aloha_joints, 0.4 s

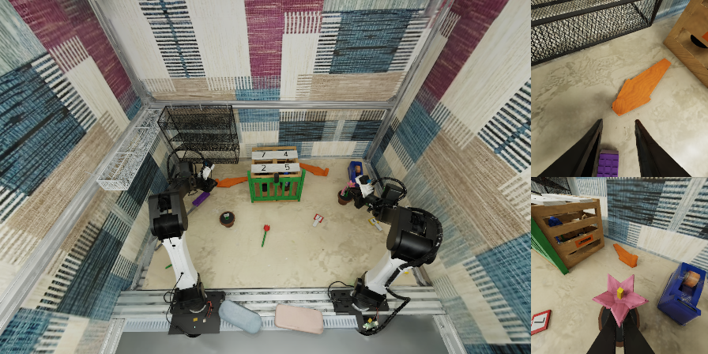R joints -25 101 48 22 -53 -29, 434 -355 113, 80 51 -33, 55 -84 3, 6. L joints 11 122 87 -17 29 31, 536 326 62, 60 -37 -71, -50 -86 3, 41. Camera -124 30 897, 64 1 -77, -1 -100 -2
[0.185, 2.138, 1.522, -0.305, 0.511, 0.538, 0.45, -0.430, 1.770, 0.830, 0.389, -0.922, -0.498, 0.07]

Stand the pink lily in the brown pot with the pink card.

[0.185, 2.138, 1.522, -0.305, 0.511, 0.538, 0.45, -0.430, 1.839, 0.830, 0.392, -0.921, -0.502, 0.00]
